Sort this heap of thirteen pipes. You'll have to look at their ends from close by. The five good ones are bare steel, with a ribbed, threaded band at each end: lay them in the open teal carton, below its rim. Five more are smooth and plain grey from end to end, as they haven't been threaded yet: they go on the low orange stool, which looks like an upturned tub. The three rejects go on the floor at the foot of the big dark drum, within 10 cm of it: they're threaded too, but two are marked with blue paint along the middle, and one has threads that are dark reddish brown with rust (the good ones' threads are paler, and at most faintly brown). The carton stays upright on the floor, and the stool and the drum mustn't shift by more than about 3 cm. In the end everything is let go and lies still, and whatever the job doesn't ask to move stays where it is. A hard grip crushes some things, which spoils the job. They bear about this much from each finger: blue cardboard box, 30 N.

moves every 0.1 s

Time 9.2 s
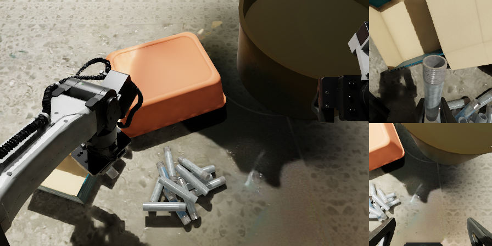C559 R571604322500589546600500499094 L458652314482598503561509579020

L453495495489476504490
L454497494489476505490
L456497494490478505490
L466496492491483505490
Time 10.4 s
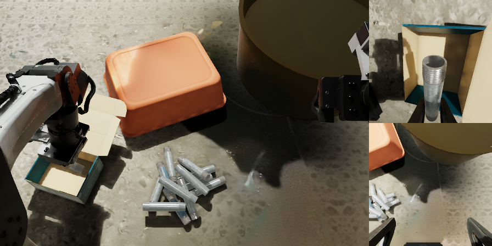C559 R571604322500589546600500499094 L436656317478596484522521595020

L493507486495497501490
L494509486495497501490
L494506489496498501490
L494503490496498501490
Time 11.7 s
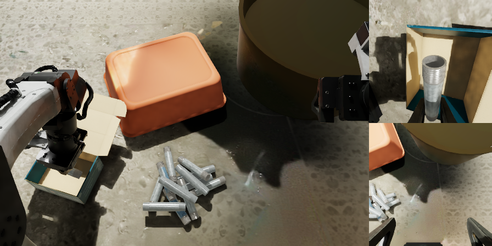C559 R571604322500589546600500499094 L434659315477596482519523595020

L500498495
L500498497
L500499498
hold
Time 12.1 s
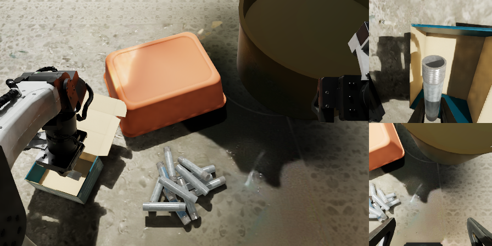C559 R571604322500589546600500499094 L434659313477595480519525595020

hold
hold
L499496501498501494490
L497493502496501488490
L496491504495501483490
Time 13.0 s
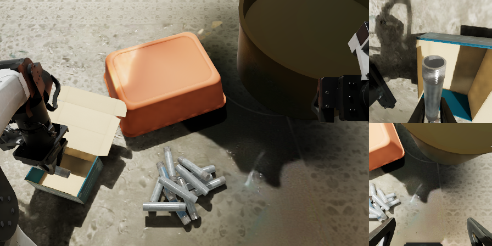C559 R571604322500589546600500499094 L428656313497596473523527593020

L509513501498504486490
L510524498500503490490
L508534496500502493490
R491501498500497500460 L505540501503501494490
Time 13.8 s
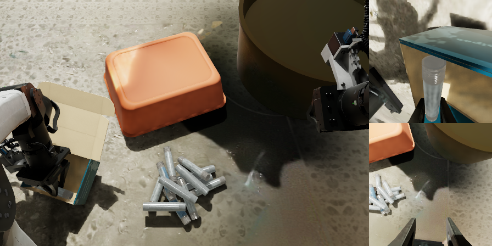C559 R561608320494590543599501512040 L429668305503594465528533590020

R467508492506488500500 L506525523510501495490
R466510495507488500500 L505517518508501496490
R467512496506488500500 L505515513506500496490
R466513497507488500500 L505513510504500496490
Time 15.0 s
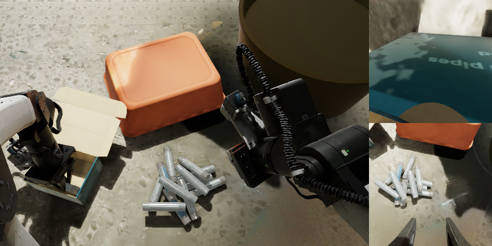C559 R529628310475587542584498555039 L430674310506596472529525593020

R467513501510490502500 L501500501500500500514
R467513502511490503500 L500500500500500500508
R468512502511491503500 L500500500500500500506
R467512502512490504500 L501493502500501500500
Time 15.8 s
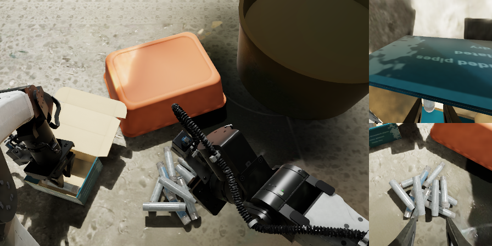C559 R508644304461582542564491576039 L429672312506597475529523593027

R465517505511489503500 L503475497
R470515507511490503500 L504466498
R474510510510492504500 L504460499
R478508510510493504500 L505457501
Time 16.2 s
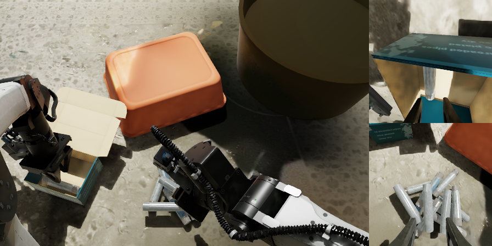C559 R501651304457580542556488582039 L429667313507596473529524593027

R481506509509494504500 L506459498
R486501506507496504500 L506468495
R489500506506497503500 L507471495
R491501506505498503500 L507472496
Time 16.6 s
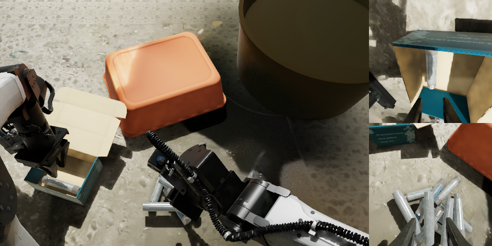C559 R497653305453577544553485583039 L429661314507596472529525592027

R492504505504498502500 L506472499
R493506504503498501500 L506473499
R493504504503499501500 L506474498
R493504503503499501500 L507475498
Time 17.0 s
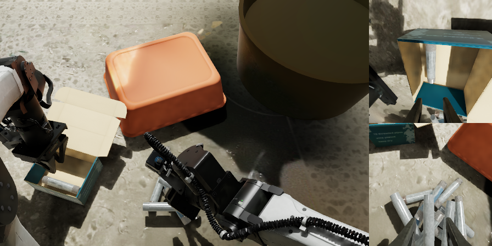C559 R496655306453576544553484584039 L429657316506596473530524592027

R494504503503499501500 L507475498
R495503503503499501500 L506478497
R496501502 L506482496
R497499502503499501500 L505484495
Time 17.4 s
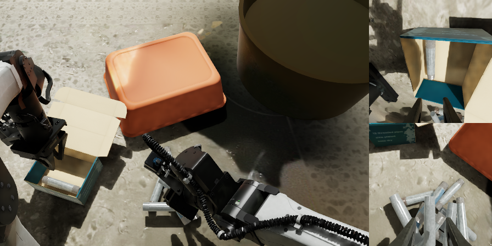C559 R496656306453576544552484584039 L430655316506596473530524592027

R497499502 L505485496
R498500501 L505485496
R498500501 L505485497
L504487497
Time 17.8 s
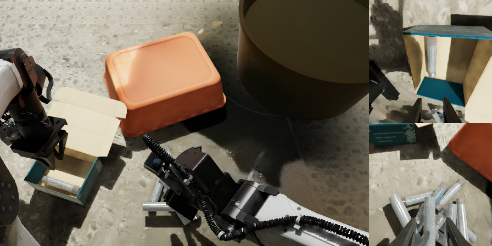C559 R495657307452576545552484584039 L430654316506596472530525592027

R498499501 L503490497
L501494498
L500498499
L500500501
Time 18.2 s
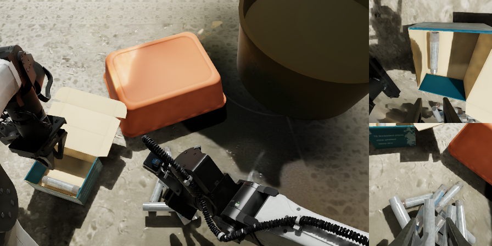C559 R495656307451575546552483584039 L431651315506596473529525592027

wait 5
R499496498
R497492496499500499500
R496500499
R496507504
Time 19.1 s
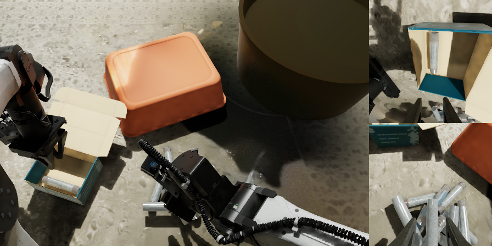C559 R494657306452575545550482585039 L431651315506596473529524593027

R497506506
R497500506
R497494505
R498493505
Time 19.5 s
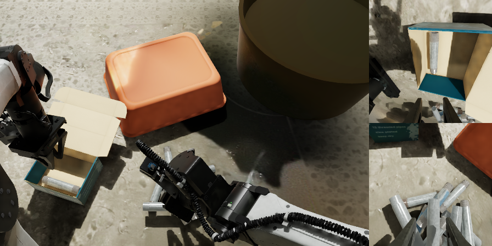C559 R494660306453577544550482585039 L431651315506596473529524593027

R498494505 L493499501501507497512
R499494504 L486498500502514494512
R499494504 L480497499502520491507
R499495503 L476497495502523490500
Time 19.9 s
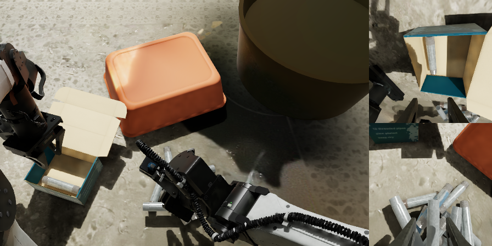C559 R493659306453576544550482585039 L428650316508597476540519589039

R497502505 L478497490502525490500
R495510507 L482498484502527489500
R494516509 L493498480502528489500
R496521508 L503499476503528489500
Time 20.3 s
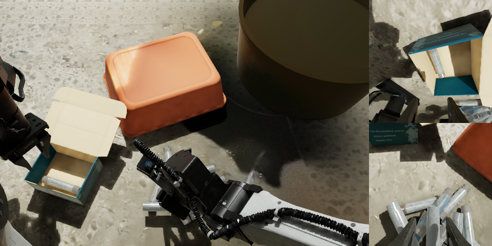C559 R491661308452575545550482585039 L423649314511597477562512578039

R498518506 L513499475504527489500
R500516505 L517500479505527489500
R501513504 L519502484506526489500
R502513503 L520504487506527489500
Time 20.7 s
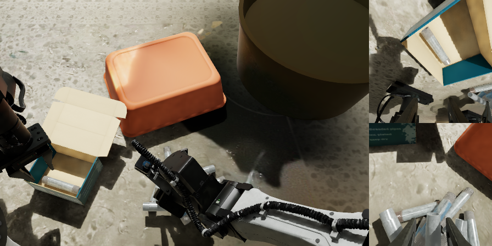C559 R490664310451575545551482584039 L428648307515596477579502561039

R504512501 L522506490507527489500
R505510499 L523506493508527490500
R505509498 L523506495509526490500
R505509498 L522506496510526490500
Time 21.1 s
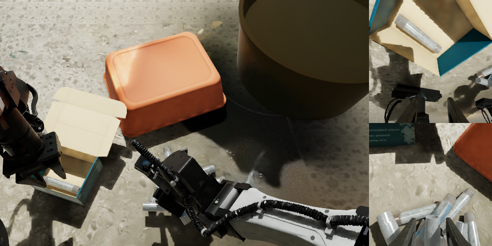C559 R489665310451574546551482584039 L434649304518596477591493542039

R506509498 L522506497511526490500
R506510497498500498500 L522506497511526490500
R505509497498499498461 L523506498512526490500
R502505498499499499461 L523506499512525490500
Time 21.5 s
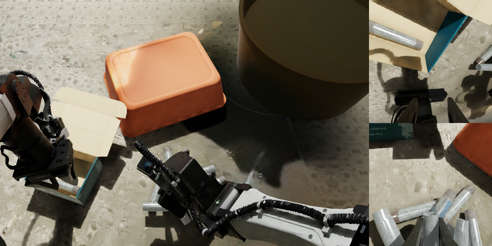C559 R491667310452575546552482584020 L441649302521596479597482515039

R500490498500499499481 L524507499512525490500
R499478497502500499481 L524507500512525490500
R508466500500502500481 L522507500512524491500
R515455504499504501490 L520506501511522491500
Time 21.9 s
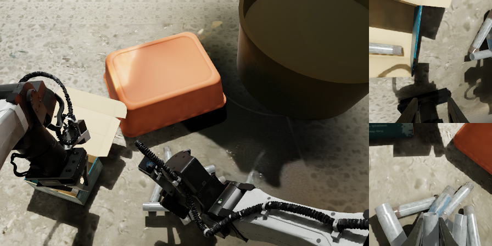C559 R493664310454576545552482583020 L448650300524595482596474490039

R516451509499504503490 L517505502510519492500
R521458516498506502490 L517505502510517493500
R524468518495505500490 L517506502510517493500
R526472521494505500490 L517506501510517493500
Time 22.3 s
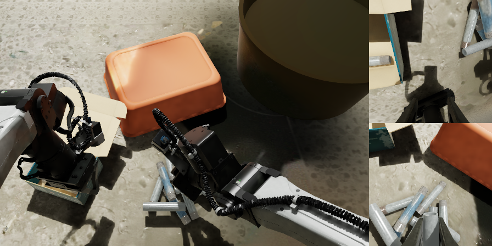C559 R500654318458576549561484578020 L453650300526595483592471473039

R516476513495502500490 L513505503508512494500
R512477515496502501490 L513506503508512494500
R511479519495502501490 L514506503509513493500
R516478528495504501490 L516506501510516493500
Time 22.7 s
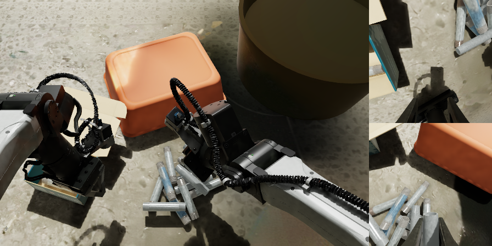C559 R505649324460578549565486575020 L456651299527595484588469463039

R511481521497503501490 L513505502509513494500
R509483520497502501490 L514505503509513494500
R508483523496502502490 L515505503509513493500
R512481533495505502490 L517506502510515493500
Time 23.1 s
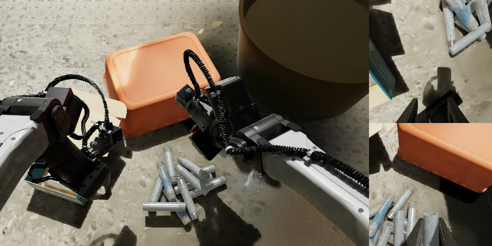C559 R511646336464579550571489569020 L460651299528595486580468449039

R508482525497503502490 L514505503509512494500
R505482523497503502490 L514505503509512494500
R505483525496503502490 L515505504509513493500
R507482534496505502490 L517505503510515493500
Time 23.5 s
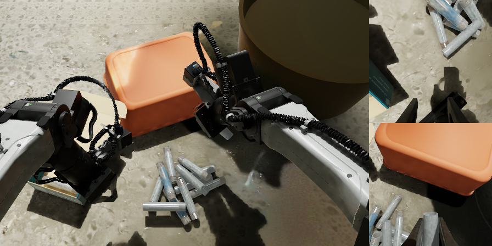C559 R514643347467580550576491564020 L463651298530595487573469438039

R506484527497504502490 L515505503509513493500
R504485525496504502490 L515505503509513493500
R502485527496505502490 L516505503509513493500
R503484536496506503490 L518505503510515493500
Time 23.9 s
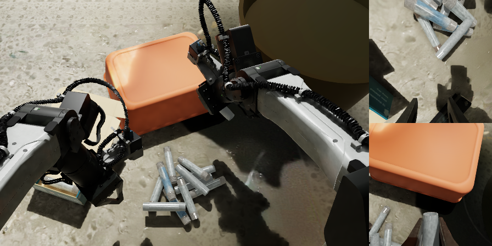C559 R516640358470581551579492560020 L467652298531594488563470429039

R503486527496506503490 L515504504509512493500
R502488526495507503490 L515504504510512493500
R499489527495507503490 L515505504510513493500
R497488536495509503490 L518505502511515493500
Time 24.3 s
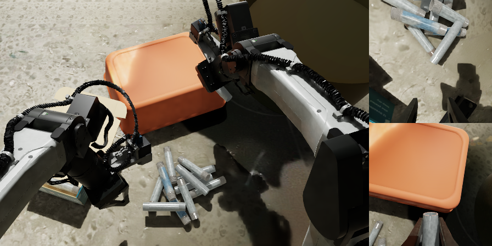C559 R516638370471581552583494555020 L470652297532594490554473420039

R499491526495508502490 L515504504509513493500
R498493525495509501490 L516504504510513493500
R497495526494510501490 L517504505510513493500
R494494535495511501490 L519505503511515493500
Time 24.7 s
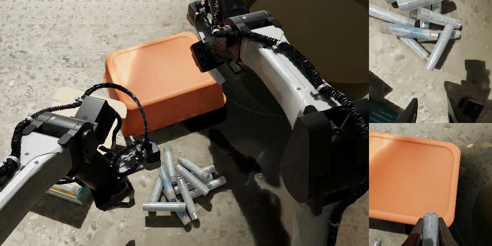C559 R513636383473581552587497550020 L474653297534594491543476413039

R496497524495509501490 L516504504510512493500
R493503519494509500490 L517504504511514493500
R490507517493510500490 L519504505511515492500
R487505520495510500490 L520504504511516492500
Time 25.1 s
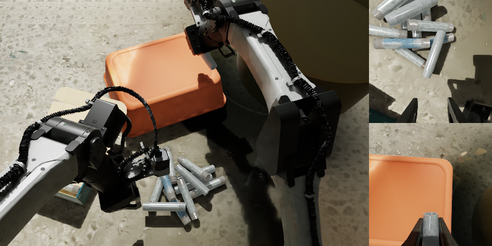C559 R511636395475580554590499543020 L478653296535593492531481407039

R492516509495508499490 L522505504513518491500
R494523495493505498490 L523505504514519491500
R494518489493503498490 L520504504512516492500
R493505492497501499490 L520505506513516492500
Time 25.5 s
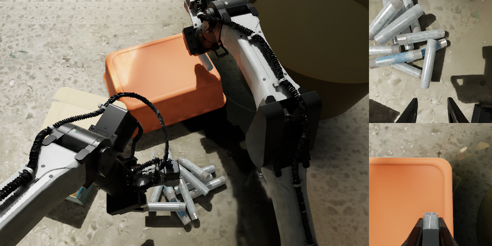C559 R511642397478583552592500538020 L482655295536593493516486402039

R493500494 L519507507514517493500
R493501494 L517508506513515493500
R493499494 L512508508511510494500
R493499494 L508509509508505495500
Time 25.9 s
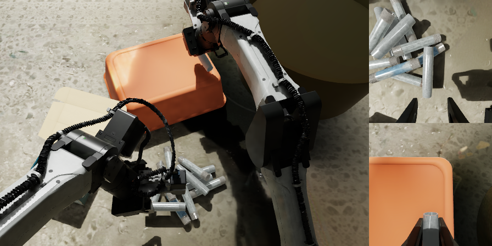C559 R510643397479583552592500538020 L485657295538592495503493400039

R493499494 L507510508507503495500
R496499495 L507511508506503496500
R499499496 L506512507505502496500
R502499497 L506511507505502496500
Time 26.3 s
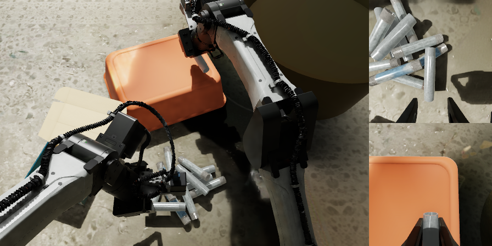C559 R508643396479583551592500538020 L486659296539592497502495400039

R503498498 L506510507504502496500
R502498499 L506508506504502497500
R502496500 L506506506504502497500
R501495501 L505506505503502497500
